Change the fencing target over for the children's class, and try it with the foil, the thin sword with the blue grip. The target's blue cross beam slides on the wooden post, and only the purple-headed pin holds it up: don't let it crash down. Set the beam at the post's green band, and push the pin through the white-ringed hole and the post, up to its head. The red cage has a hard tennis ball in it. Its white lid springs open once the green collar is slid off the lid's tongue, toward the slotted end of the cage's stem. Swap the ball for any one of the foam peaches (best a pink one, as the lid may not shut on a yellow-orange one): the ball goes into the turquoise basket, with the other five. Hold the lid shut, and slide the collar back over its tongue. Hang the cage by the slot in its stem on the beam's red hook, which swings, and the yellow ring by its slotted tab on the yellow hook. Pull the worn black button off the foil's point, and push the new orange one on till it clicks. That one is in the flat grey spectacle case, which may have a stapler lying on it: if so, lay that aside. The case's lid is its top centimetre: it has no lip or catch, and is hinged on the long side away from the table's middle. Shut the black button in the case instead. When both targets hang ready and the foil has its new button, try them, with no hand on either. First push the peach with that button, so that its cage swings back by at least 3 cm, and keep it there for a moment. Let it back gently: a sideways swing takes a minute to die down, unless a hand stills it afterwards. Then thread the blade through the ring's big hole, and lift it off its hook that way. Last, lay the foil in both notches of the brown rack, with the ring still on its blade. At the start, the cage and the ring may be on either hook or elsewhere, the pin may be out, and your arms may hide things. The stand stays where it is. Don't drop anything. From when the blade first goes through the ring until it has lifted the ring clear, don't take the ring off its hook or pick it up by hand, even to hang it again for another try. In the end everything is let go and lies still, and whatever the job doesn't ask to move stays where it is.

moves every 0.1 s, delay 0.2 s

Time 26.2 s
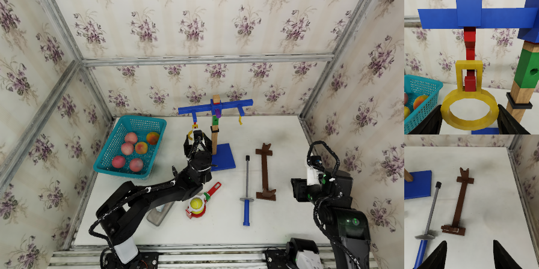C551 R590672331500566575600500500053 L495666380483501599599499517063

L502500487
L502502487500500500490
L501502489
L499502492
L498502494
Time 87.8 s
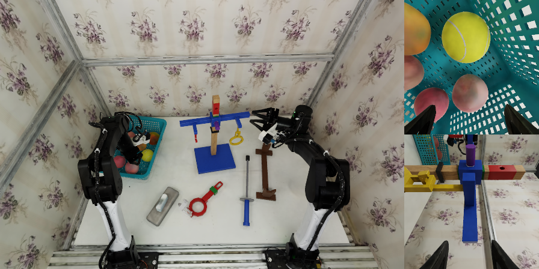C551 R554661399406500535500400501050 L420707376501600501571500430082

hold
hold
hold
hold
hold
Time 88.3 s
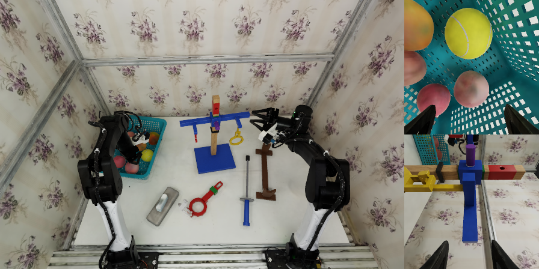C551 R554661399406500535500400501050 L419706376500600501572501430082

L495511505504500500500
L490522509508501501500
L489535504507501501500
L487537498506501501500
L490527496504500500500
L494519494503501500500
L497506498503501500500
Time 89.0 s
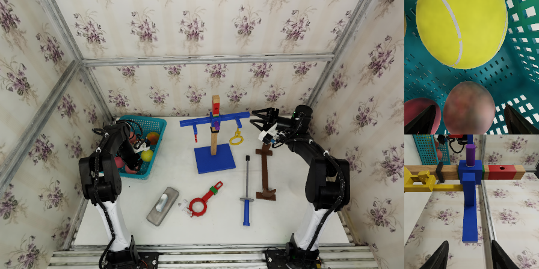C551 R554661399406500535500400501050 L417720373500600498572499431082

L498501499503501500500
L498496499503501500500
L498496499
L498496498
L498496498
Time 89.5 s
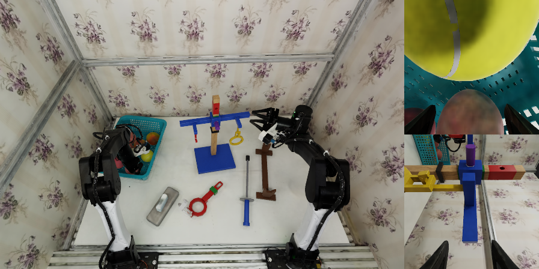C551 R554661399406500535500400501050 L416724373500600499572499431082

L498495498
L499494499
L500495499
L501498499
L502500499
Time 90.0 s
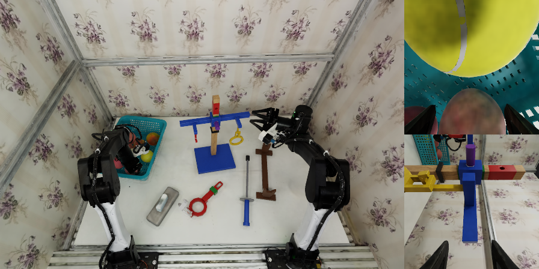C551 R554661399406500535500400501050 L416723373499600501572501430082

hold
hold
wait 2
L501500499499500499474
L501500499499500500474
L501500500500500500486
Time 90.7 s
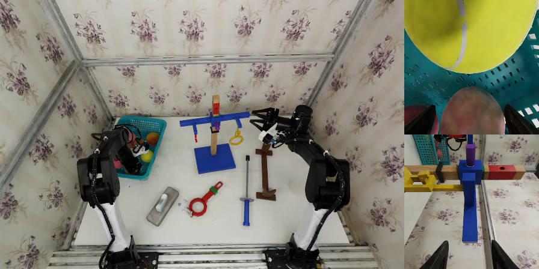C551 R554661399406500535500400501050 L416723373500600502572501430076

L500500501500500500493
L500500501500500500493
L500500501500500500493
hold
hold
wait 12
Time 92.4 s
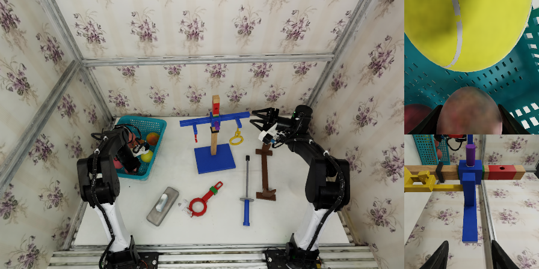C551 R554661399406500535500400501050 L416722372500600501572501430064

L502487490496500499490
L504474480491500498490
L506453479491499498490
L508438479493499499504
L524432477497499500500
L538432472499499500500
L556440468499500500500
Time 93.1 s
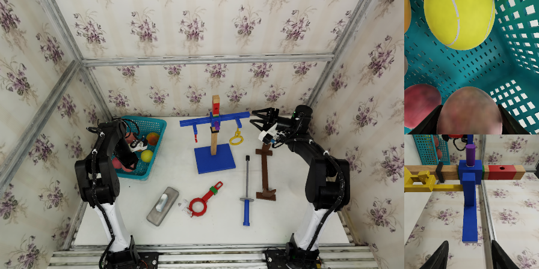C551 R554661399406500535500400501050 L416710371501600496572497430063

L564448469500500500500
L568461469500500500500
L569470469500499500500
L571477470501499499500
L572482471502498499500
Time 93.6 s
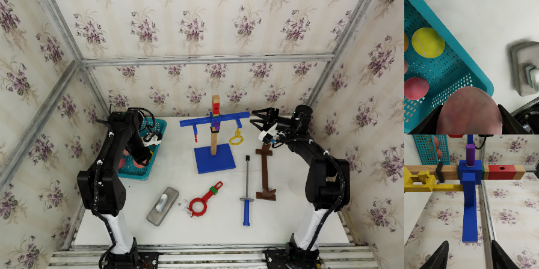C551 R554661399406500535500400501050 L440689362500600499567499426063

L573489472503499498500
L573494473504499498500
L574503473504499497500
L574510474505500496500
L570522471505501495500
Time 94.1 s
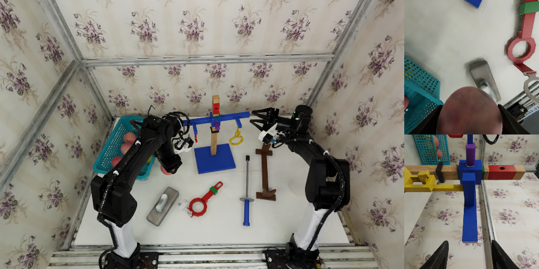C551 R554661399406500535500400501050 L472684351500600500561500421063

L566531469505502494500
L548539467504503495500
L533541467504503495500
L510536472502501498500
L495529477501500500500
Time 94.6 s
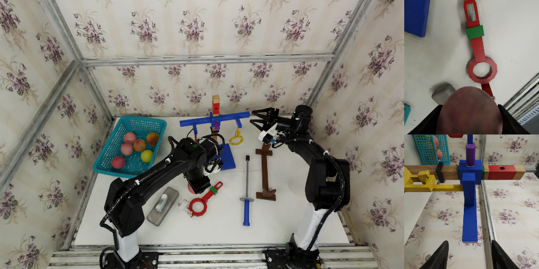C551 R554661399406500535500400501050 L497697334502600500552499415063

L494515490
L497506497503499499500
L501500502503499498500
L501499502503499498500
L500499501503499499500
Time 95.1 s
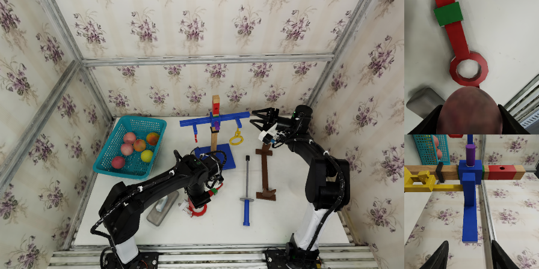C551 R554661399406500535500400501050 L496706326500600498551498414063

hold
hold
hold
hold
hold
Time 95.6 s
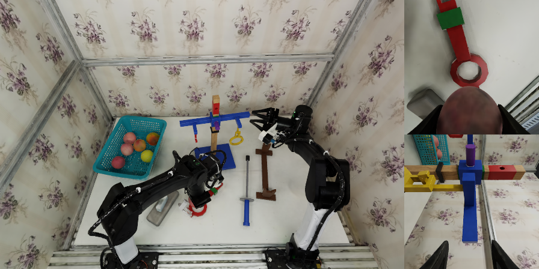C551 R554661399406500535500400501050 L496706326502600500551499414063

hold
hold
hold
L505514506503500498500
L511528511505500495500
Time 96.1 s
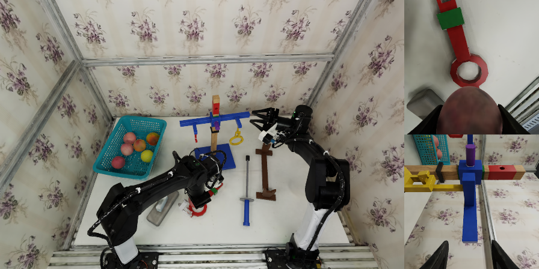C551 R554661399406500535500400501050 L496706326502600500551499414063

L510537510504500496500
L508538508503500497500
L504534504500500499500
L498534499497500502500
L498525498497500503500
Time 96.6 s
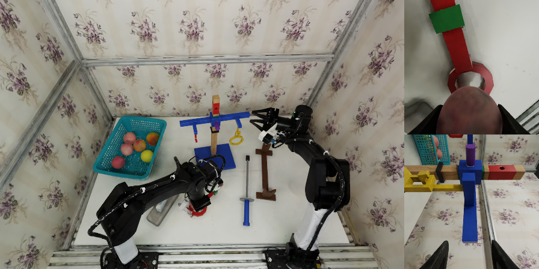C551 R554661399406500535500400501050 L497715327504600503551501414063

L499517499497500502500
L501511501
L501509501
L500509500
L500509500498500502500
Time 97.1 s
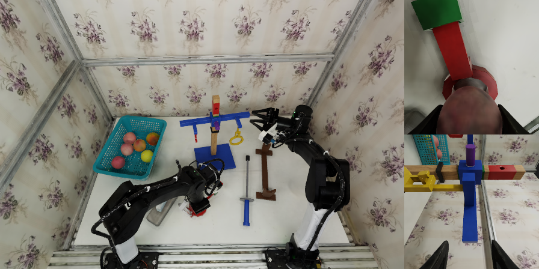C551 R554661399406500535500400501050 L496720327503600503552501414063

L500508499
L500505500
L499503499
L499503499
L499502499
